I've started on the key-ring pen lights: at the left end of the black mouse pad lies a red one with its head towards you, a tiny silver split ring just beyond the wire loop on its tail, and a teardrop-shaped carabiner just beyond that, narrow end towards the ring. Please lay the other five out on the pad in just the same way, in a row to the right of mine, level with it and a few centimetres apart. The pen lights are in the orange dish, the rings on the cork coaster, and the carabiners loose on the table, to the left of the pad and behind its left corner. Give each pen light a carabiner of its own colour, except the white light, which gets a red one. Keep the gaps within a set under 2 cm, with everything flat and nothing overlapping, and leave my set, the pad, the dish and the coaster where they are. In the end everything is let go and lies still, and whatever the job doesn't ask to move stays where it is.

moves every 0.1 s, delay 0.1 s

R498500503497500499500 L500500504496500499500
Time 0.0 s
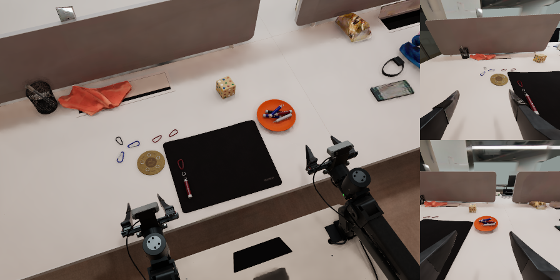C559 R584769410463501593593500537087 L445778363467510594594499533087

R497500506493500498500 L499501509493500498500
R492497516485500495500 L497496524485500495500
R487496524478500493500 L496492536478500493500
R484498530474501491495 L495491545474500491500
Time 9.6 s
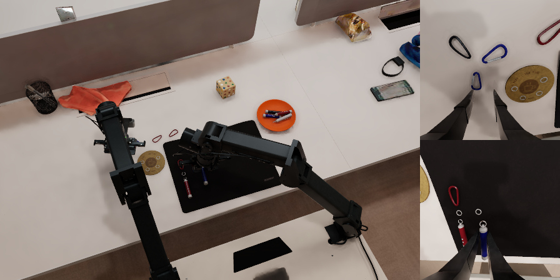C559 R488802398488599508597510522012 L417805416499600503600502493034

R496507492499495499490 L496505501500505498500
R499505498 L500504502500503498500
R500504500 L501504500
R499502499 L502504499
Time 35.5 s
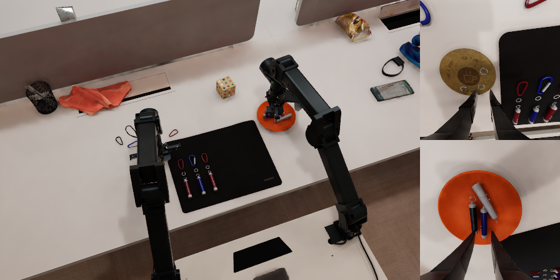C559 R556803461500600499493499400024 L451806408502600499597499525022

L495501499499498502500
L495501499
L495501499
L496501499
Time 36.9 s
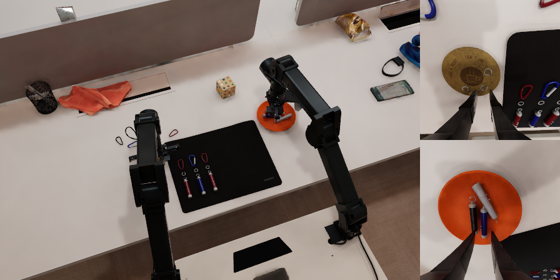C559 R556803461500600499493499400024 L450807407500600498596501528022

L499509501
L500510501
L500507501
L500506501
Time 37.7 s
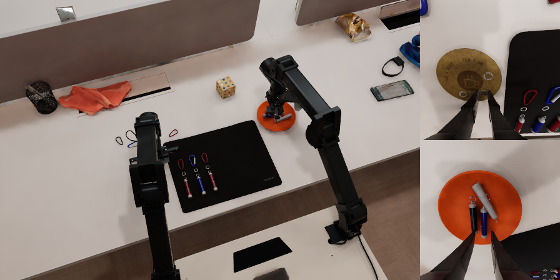C559 R556803461500600499493499400024 L449810408500600499596500528015

L499508500500500500495
L500507500
L500507500
L500507500
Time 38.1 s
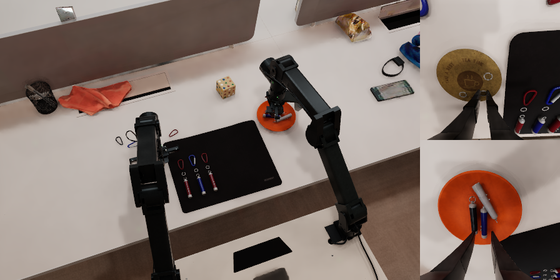C559 R556803461500600499493499400024 L449810408500600500596500528012

L499507500499500500505
L500507500
L500507500
L500507500
R499505499 L500499500500500500490
R499511498500501500500 L500491500
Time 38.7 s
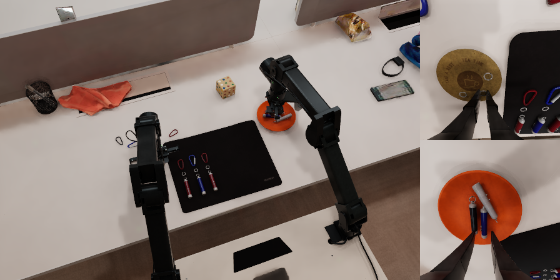C559 R556803460500600499493499400024 L449810408500600500596500528012

R498515500 L509485500
R498516502 L519481501
R499511502 L542485502
R499506502 L558488504
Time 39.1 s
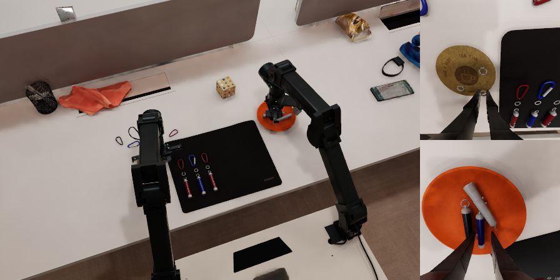C559 R556809460501600498493498400024 L454806408500600498596501529012

R499502502501501501488 L568493504
R500501501500501500488 L568495504
R500500501500500500480 L566499504
R500500500500500500486 L566502503
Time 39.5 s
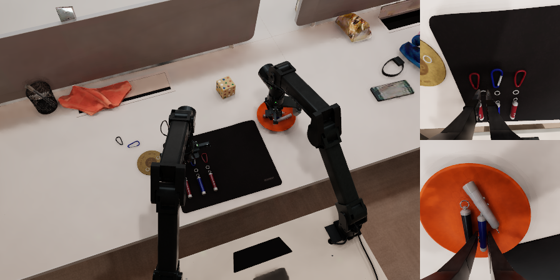C559 R556810460500600499493499400013 L479804409499600500596501527012

R500494499499500500489 L563505503
R500487500499500500489 L559507502
R500483499499500500489 L538509501
R501485496 L520509500
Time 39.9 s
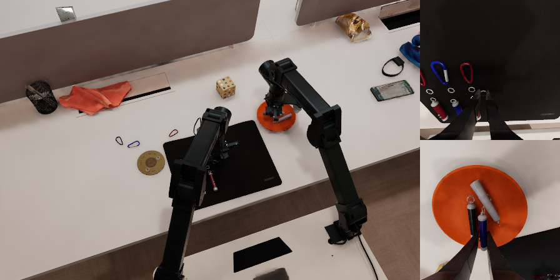C559 R556805461500600501493500400012 L502807410499600499596501527012

R497490490 L505506501
R493495485 L501504502
R491497486 L501502502
R492496491
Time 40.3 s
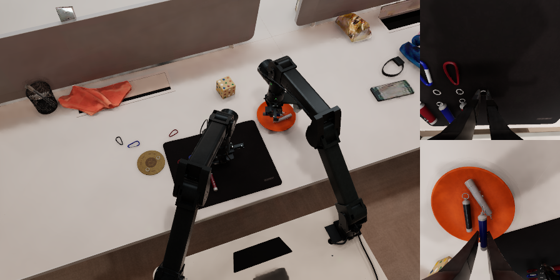C559 R554802457501600498493498400012 L505809410499600499596501529012

R496498497
hold
hold
hold
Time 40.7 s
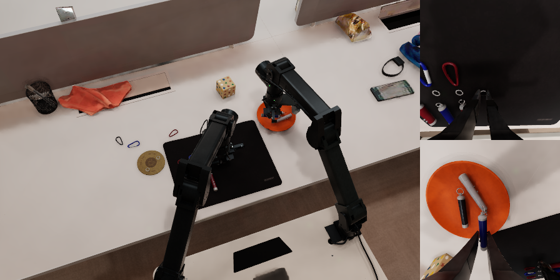C559 R553801455501600498493498400012 L505809410499600499596501529012

L501500500500500500514
L500501499500500500511
R499499500 L500494500500500500508
R499498499 L500487500
R491498487500487500490 L487483503501499501500
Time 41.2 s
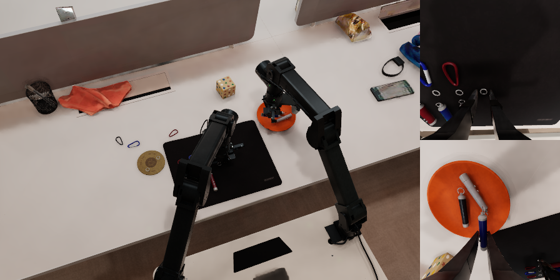C559 R553801456500600499493499400012 L505809410499600499596501529022

R484497475500475500490 L474483505
R471497460501461500490 L453486511503497502500
R464498451502452501490 L440489515505497502500
R460499446502448501490 L436493517505497502508
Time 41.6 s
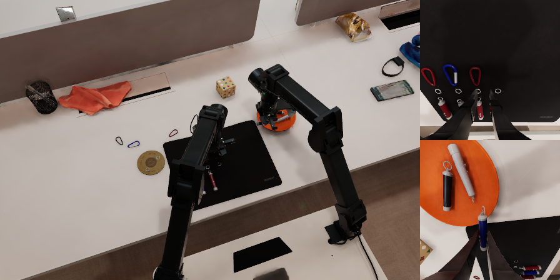C559 R546800444501600498526498403012 L494805413498600500595502532022

R460499446503447501490 L437495518505498502509
R461501446503447500490 L438496517505498502516
R461502446503447499490 L438495518505498502511
R462506445502447499490 L438496519505498502516
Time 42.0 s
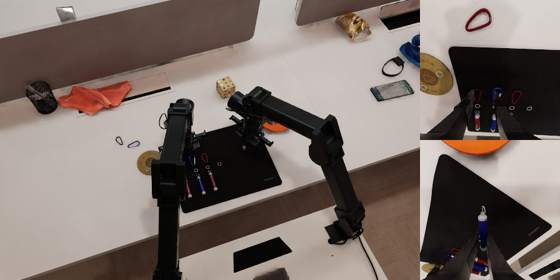C559 R529800423500600500580500440012 L470804419495600505593503538037

R462509445502447499490 L437499517504498502511
R465513448502449499490 L437502515504498501514
R466516452503450499490 L437502515504498501509
R478520469502464498490 L441505515504498501505
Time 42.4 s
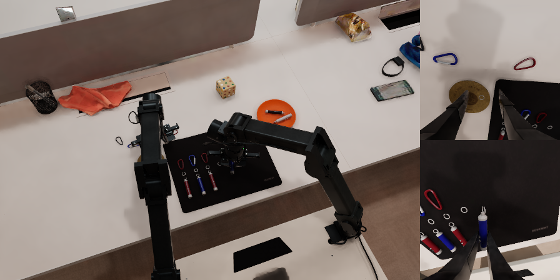C559 R514802401499600502600501502012 L445804427492599511590502543055

R489520484501478498490 L445507514504499501500
R498516498501490498490 L463506509
R500512502501496499490 L479504505501500499500
R500508502 L495501502
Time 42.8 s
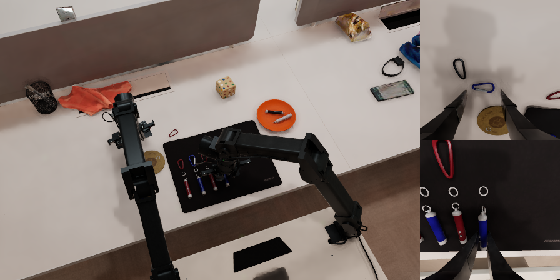C559 R509808395500600503596499527012 L426806431490598515589502546058

R501506501
R501505501 L501498500
R501504501 L501498501
R501503501 L501498501
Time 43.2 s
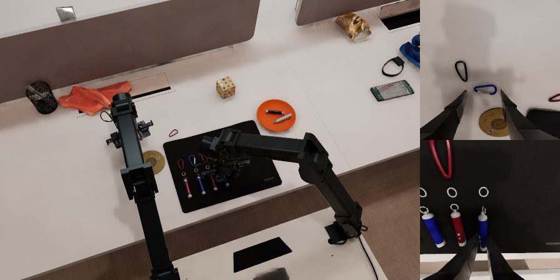C559 R509809395500600503596499528012 L425807432490598515589502546058

R501503501
R501503501
R501503501
hold
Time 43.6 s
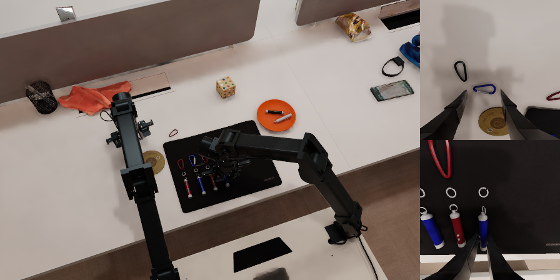C559 R510809395500600503596499528012 L425806432491598515589501546058

hold
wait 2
L500504500
L500508500500498500500
L500507501
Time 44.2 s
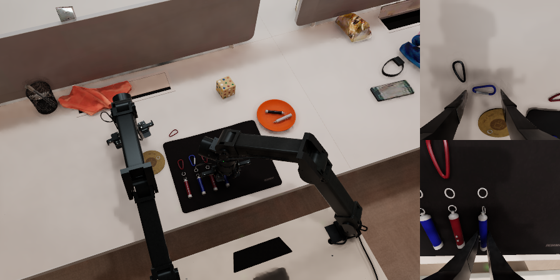C559 R510809395500600503596499528012 L426809431492599514589501546058

L498501503503498501500
L498499503503499501500
L498500503
L499502502
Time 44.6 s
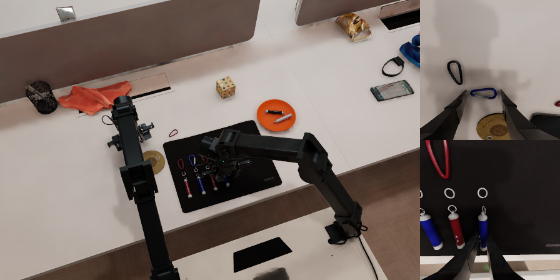C559 R510809395500600503596499528012 L426811431491599514589501546058

L499503502
L499503502501499501490
L499504502501499501490
L498504501500499501485
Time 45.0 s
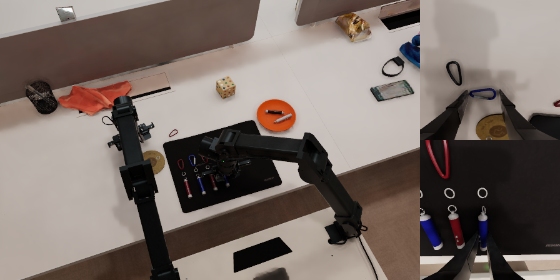C559 R510809395500600503596499528012 L426811432492598516589500546052

L498504499499499501489
L499504499499499501493
L499504499499499501493
L499504498499499501493
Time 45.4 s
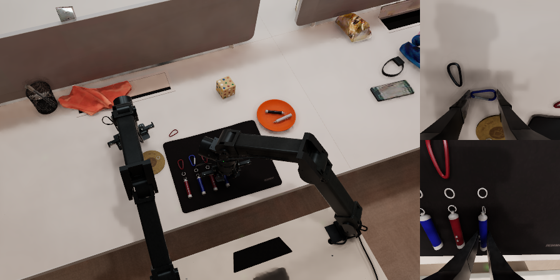C559 R510809395500600503596499528012 L426811432491598516588500547046

L499504498499499501504
L498504499
L499504499499499500490
L499504498
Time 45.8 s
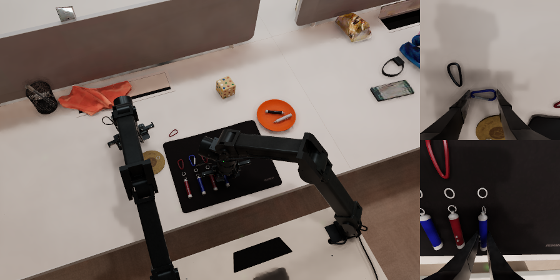C559 R510809395500600503596499528012 L426811432491598517588500547046

L499503499499500501504
R500501500500500500514 L499494499499500501490
R500502500500500500514 L499485499499500500490
R500494500500500500511 L508478497499494499490
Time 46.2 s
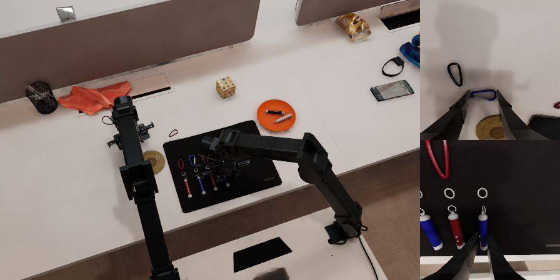C559 R510810395500600503596499528018 L425810432491598516588501547046

R500486500 L518474496500489497490
R506479507500493500500 L539481494500479496490
R514478514500487499500 L555486493501472494490
R528481531500475499500 L564488495502467494490
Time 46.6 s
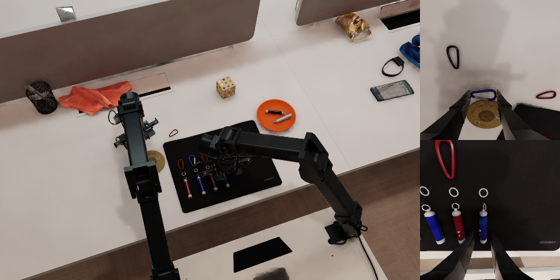C559 R511806396501600503594498533024 L434806429491599510579500562046

R538486543500466499500 L564489497503465495490
R545493550499460499500 L562492494502464495490
R545496550499457499500 L561492493502464496490
R543496548499456500500 L561491494502464496490
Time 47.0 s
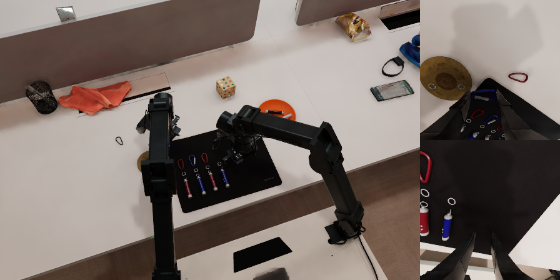C559 R526802414502600502575497566024 L459805426493600507548498588046

R542496548499456500500 L561491494501464496490
R542496549498456501500 L561493492500463496490
R543496549498456501500 L562497491499463496490
R544500548498456500500 L559504489498464496490
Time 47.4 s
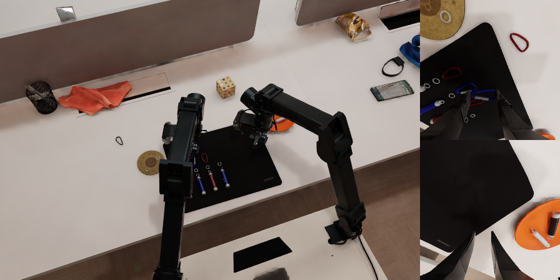C559 R544801433502600502533498594024 L483803424494600505507495600045

R543501547498456500500 L555505489498466496490
R540501545497457500500 L536506493498475497490
R539502542497457500500 L520507495498483498490
R526502526497467500500 L505505497499491499490
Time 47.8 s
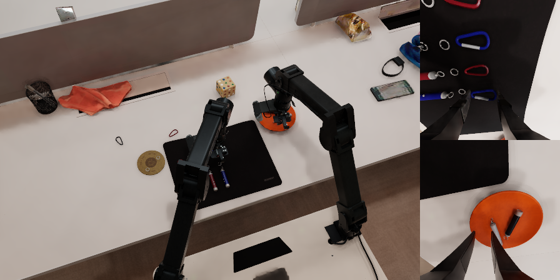C559 R562802453502600501483499599024 L501807421495600502473497596045

R514501513497478501500 L501502498500496499490
R502499503498488502500 L501498500
R499499499498495502500 L502493501
R497499497 L502493501
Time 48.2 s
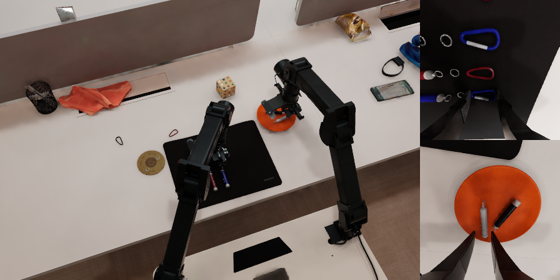C559 R568803459503600500459501591024 L502810420495600500467498594046

R496499497 L502493501
R497499497 L501494500
R496499497 L501495500
R497499498 L501496500
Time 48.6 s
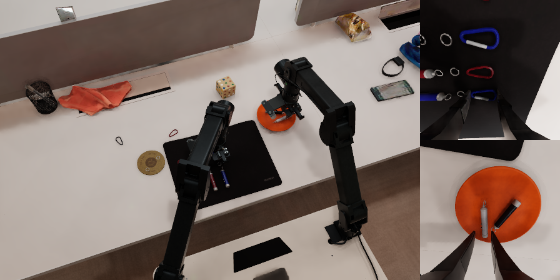C559 R568803459502600499459502591024 L502809421495600500467498594045

R498499499 L501497500
hold
hold
hold
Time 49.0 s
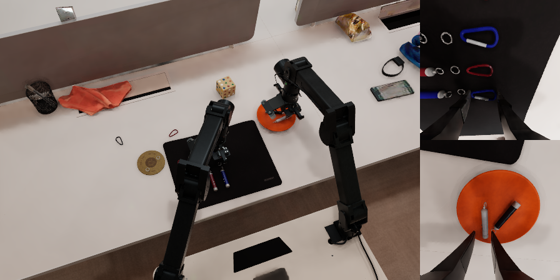C559 R567803458501600498458502591024 L502808421496600501467498594045

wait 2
L500501500500500500514
L500503500500500500510
L499498500500501500506
L499491500
